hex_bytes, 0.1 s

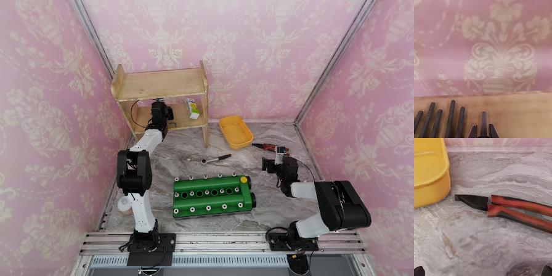R 353 797 503, -3 44 90, 100 2 3, 95. L -237 626 727, -12 26 96, 99 0 13, 10. Camera 885, 0 77 63, 100 0 0

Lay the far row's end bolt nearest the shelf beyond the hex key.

80080080080080080000080280081C80E7FD804FFF
